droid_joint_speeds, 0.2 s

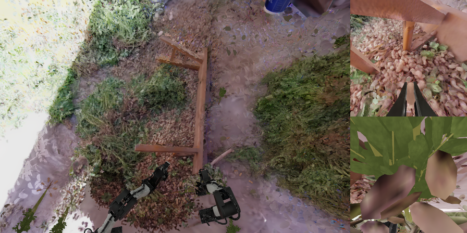R joints 7 91 21 -16 -25 100, 173 -266 81, 1 42 -91, -100 3 0, 30. L joints -54 137 76 24 -9 -3, 362 -85 100, 59 -53 -60, -70 -71 -6, 12. Camera 70 -101 1520, 44 -8 -89, -18 -98 0

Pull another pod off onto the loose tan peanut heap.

[0.00, 0.00, 0.00, 0.00, 0.00, 0.00, 1.00, -0.13, 0.58, 0.55, 0.13, -0.52, -0.30, 0.89]
